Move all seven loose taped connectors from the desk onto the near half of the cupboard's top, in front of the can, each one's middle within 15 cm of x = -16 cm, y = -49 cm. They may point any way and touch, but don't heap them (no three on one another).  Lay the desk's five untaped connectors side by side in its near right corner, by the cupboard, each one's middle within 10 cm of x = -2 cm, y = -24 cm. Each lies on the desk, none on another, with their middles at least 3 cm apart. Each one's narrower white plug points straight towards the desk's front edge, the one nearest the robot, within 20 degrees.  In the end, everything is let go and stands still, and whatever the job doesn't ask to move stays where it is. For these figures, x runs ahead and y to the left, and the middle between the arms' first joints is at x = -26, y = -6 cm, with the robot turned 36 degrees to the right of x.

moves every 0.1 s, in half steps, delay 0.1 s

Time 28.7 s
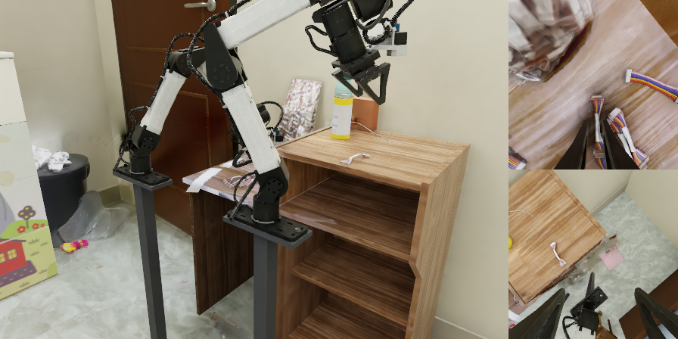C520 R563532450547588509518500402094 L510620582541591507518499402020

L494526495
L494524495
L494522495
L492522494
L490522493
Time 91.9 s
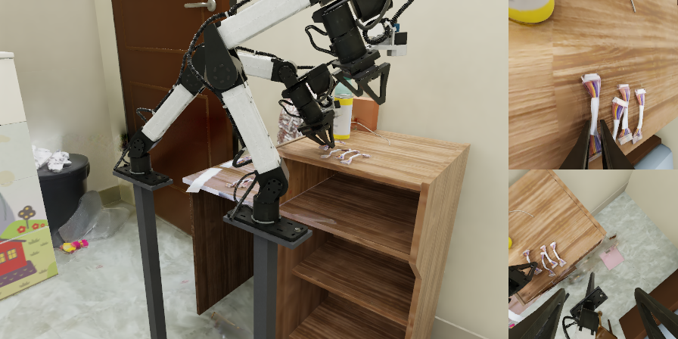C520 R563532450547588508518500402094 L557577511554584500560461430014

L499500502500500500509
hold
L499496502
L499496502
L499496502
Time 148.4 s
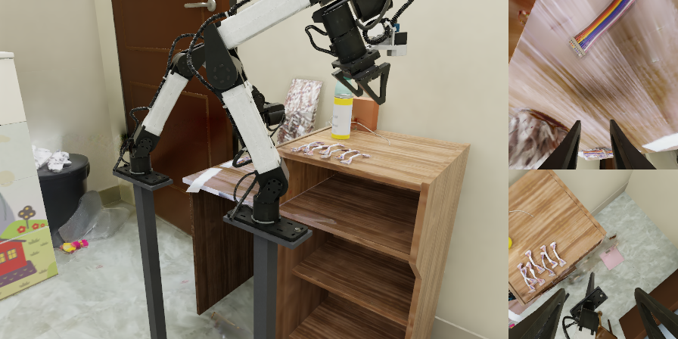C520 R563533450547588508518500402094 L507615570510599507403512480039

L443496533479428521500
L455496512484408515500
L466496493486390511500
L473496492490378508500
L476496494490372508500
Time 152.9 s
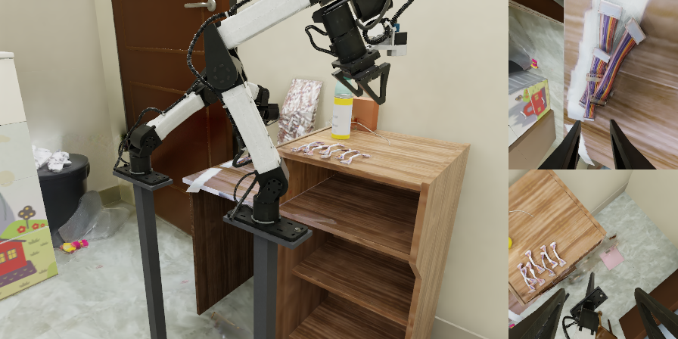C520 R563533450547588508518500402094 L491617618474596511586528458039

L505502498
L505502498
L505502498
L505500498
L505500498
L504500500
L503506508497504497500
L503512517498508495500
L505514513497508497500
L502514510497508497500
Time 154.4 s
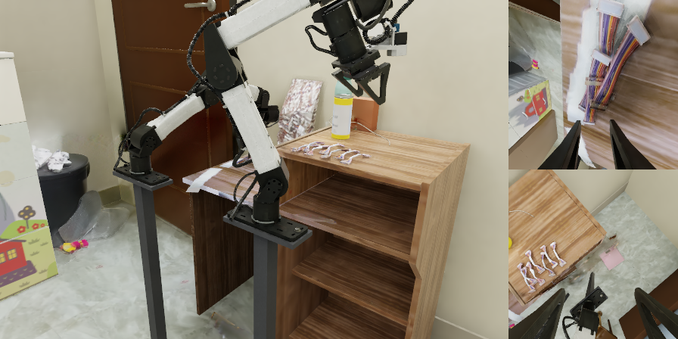C520 R563533450547588508518500402094 L491620618474596510585528456039

L505528509499504493500
L504524506498504495500
L503524503497504497500
L501526503497504497500
L501524503497504497500
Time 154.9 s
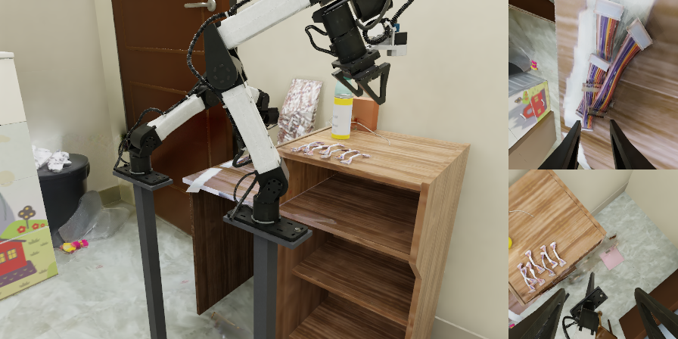C520 R563533450547588508518500402094 L492622619474596511586528457039

L501522503497504497500
L500522500497504497500
L498524499497504497500
L498524499496504498500
L500520500497504497500
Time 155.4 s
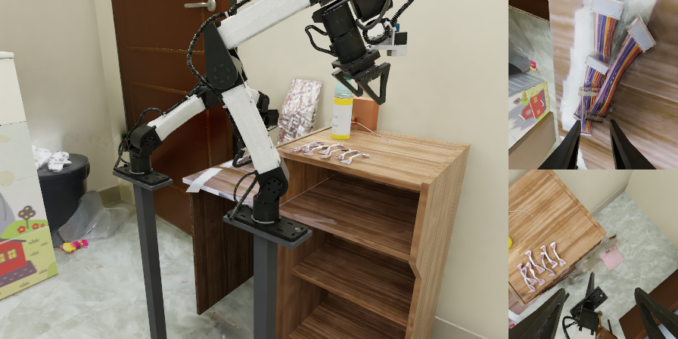C520 R563533450547588508518500402094 L492624619475596511586528457039

L501516503497504497500
L501516503497504497500
L500516500497504497500
L500516500497504497500
L500516500497504497500
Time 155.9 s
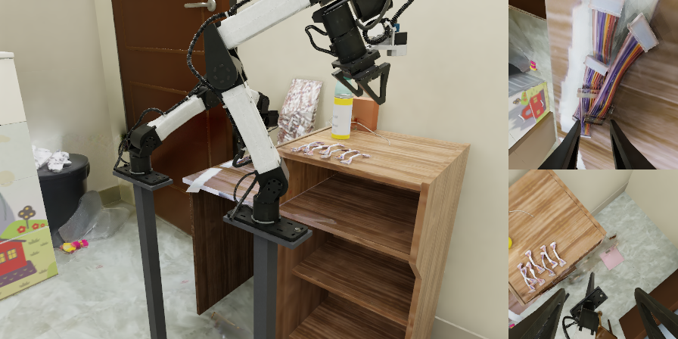C520 R563533450547588508518500402094 L492625619475596512586528457039

L500514500496504498500
L500510500496504498500
L500506500
L502504501
L500504500
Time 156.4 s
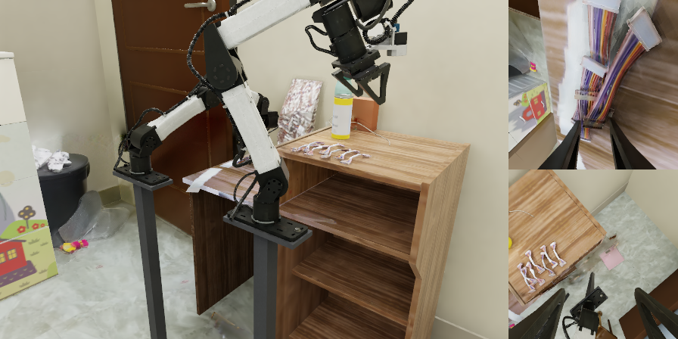C520 R563533450547588508518500402094 L492626619475596512585527455038

L500506500497500497495
L500506500497500497495
L500504500499500497494
L497504501500498500494
L497504501500498500494
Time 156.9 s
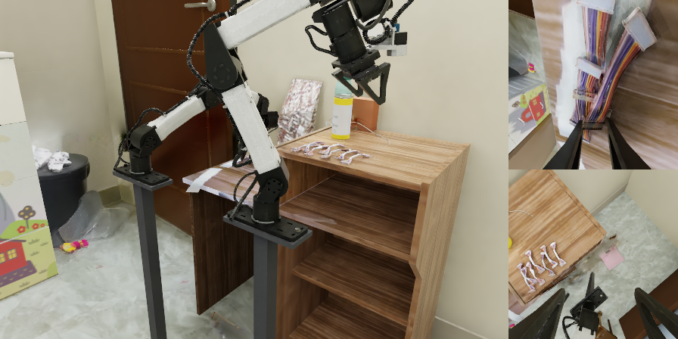C520 R563533450547588508518500402094 L492626619476597511585526454031

L497502501500498500494
L498502499500500500494
L498502499500500500494
L501502498500500500495
L501502498500500500507
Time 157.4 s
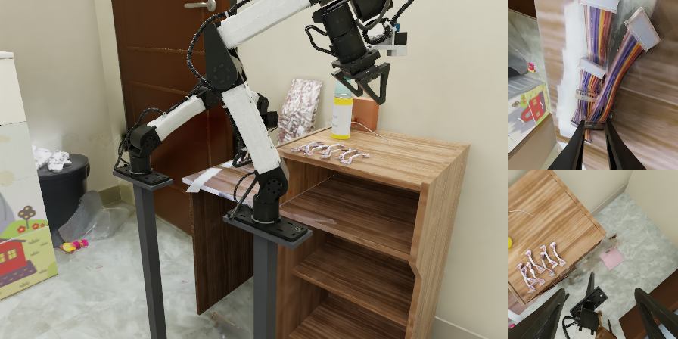C520 R563533450547588508518500402094 L492626619476597511585526454027

L501482498
L501460498
L501448498
L501434498
L500436500
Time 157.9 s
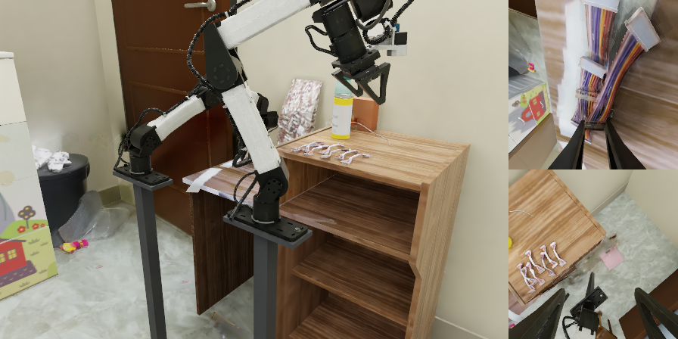C520 R563533450547588508518500402094 L492626619476597510585526454027

L502442501
L502448501
L504450500
L506450501
L505450502
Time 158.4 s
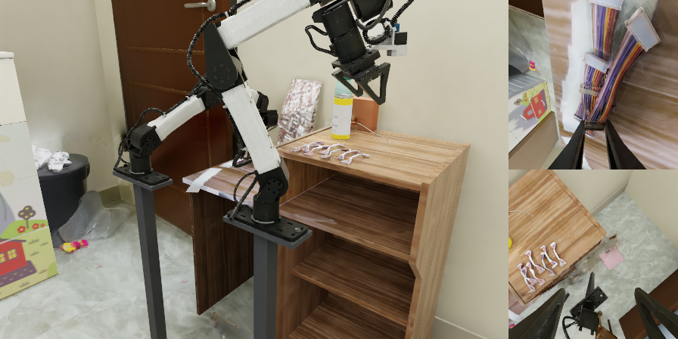C520 R563533450547588508518500402094 L491624619475596509585527454027

L507456503
L505462502
L505468502
L505478502
L504490502
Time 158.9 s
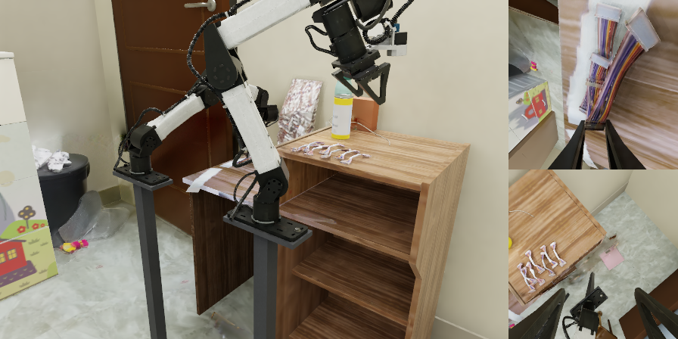C520 R563533450547588508518500402094 L491619619476597510585526454027

L503502499
L501508498
L501508498
L501508498
L501508498
L501508498
L501508498
L501508498
L500506500
L500506500
L500508500
L500506500
L500506500
L500506500
L496498476497512497500
L491490452496524494500
L489478433495534491500
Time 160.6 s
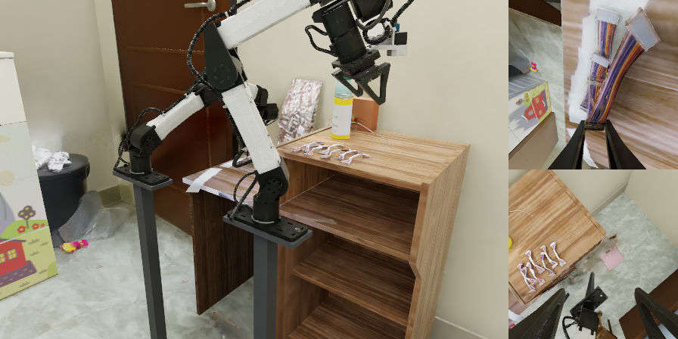C520 R563533450547588508518500402094 L490619617475596509584526453027

L510452439500542480500
L530444443503546473500
L530452439503548475500
L530468434498548479500
L531478431496550480500
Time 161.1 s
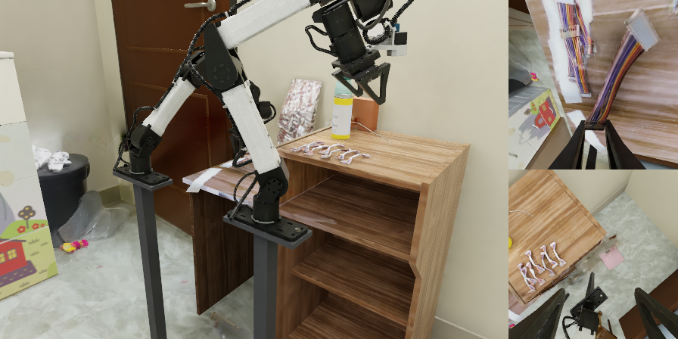C520 R563533450547588508518500402094 L486614603482598508572519433027

L539484428493550481500
L545486426493550481500
L552490429492550483500
L556494431492548483500
L557498432491546485500
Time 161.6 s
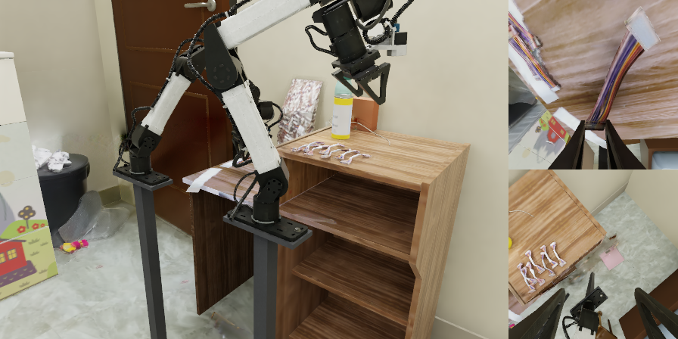C520 R563533450547588508518500402094 L491613589490599506550510414027

L557500432489544486500
L557500432488544488500
L557504432488544488500
L544504452491570491500
L532504473494594493500
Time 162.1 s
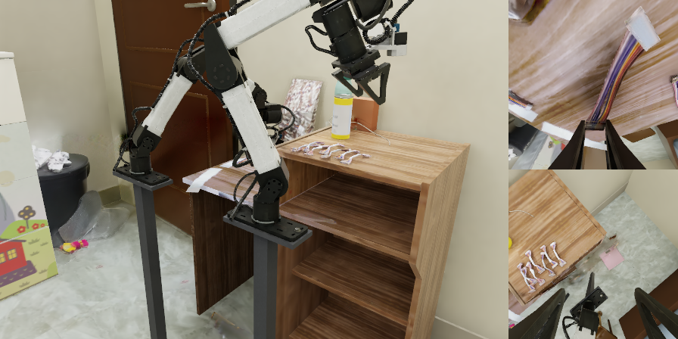C520 R563533450547588508518500402094 L499614576495600501525502403027

L522504490496616494500
L519504498496626494500
L517502497496634494500
L516504498497636497500
L516504498497638497500
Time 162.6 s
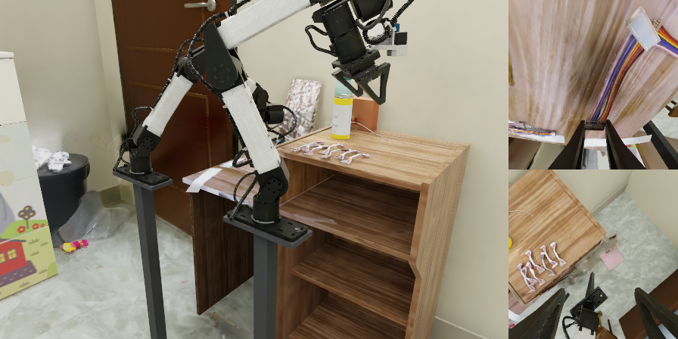C520 R563533450547588508518500402094 L501614574497600500460498409027

L516504498497638497500
L512504497497638497500
L511506496497640497500
L523506478499616497500
L533508460503592499500
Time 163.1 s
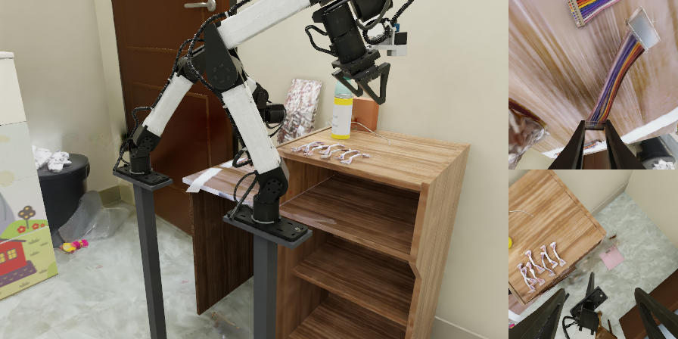C520 R563533450547588508518500402094 L502614575497600500406498465027

L543508445505572498500
L548508438508564497500
L545512444510556498500
L543516449512552499500
L533534467510538498500
